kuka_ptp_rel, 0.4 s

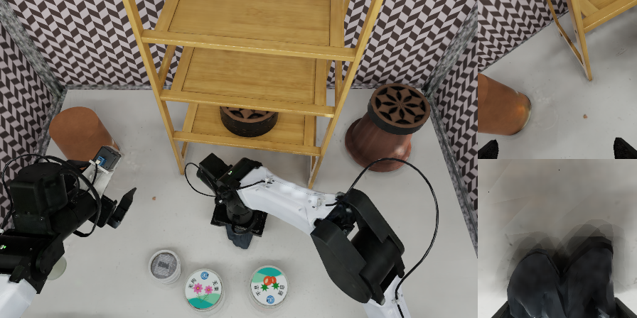R joints 46 126 95 -56 0 61, 292 2 21, 1 2 -100, -25 -97 -2, 73. L joints -5 56 43 -23 8 29, 317 255 213, 79 -21 -58, -46 -83 -32, 94. Camera 2 -8 830, 51 1 -86, 1 -100 -1

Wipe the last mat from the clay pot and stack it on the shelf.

R: PTP_REL {A1 0.05, A2 -0.14, A3 -0.16, A4 0.16, A5 -0.26, A6 0.13}
R: GRIP(32.1)
L: PTP_REL {A1 0.17, A2 0.01, A3 0.17, A4 -0.13, A5 0.01, A6 -0.41}
